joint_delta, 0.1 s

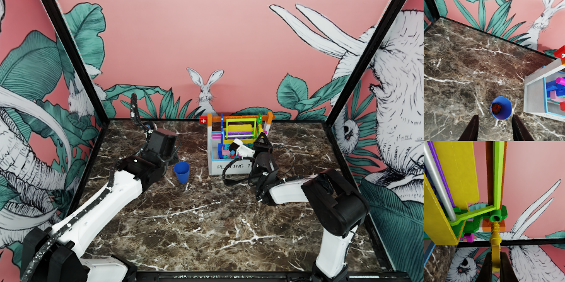R joints 32 108 47 65 43 -91, 456 -153 212, 98 -19 5, -5 0 100, 7. L joints -27 74 63 -32 -26 -37, 358 201 245, 78 8 -62, 26 -94 21, 35. Camera -136 48 887, 64 -1 -76, 0 -100 1

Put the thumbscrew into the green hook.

R500519516514514504493 L500500500500500500501
